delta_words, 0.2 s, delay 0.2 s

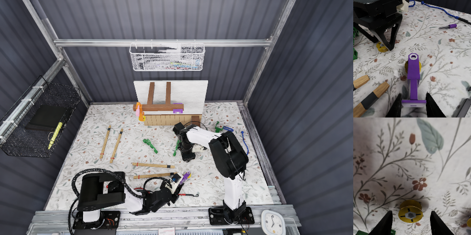R 55 869 430, 0 100 0, 25 0 -97, 48. L 15 860 283, 63 43 64, 71 1 -70, 29. Camera 891, 0 77 64, 100 0 0

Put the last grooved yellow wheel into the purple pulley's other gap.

R down 8 away 1 tipaway 0 close 1 L right 0 tipaway 0 close 1
